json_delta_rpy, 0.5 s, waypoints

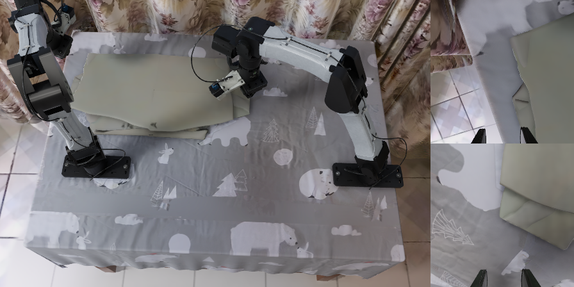R 202 -39 134, 0 -1 -100, 88 47 -1, 29. L 330 525 135, 35 2 -94, -33 -93 -14, 29. Camera -446 19 1151, 42 2 -91, 4 -100 -1

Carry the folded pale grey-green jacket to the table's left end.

{"done": true}
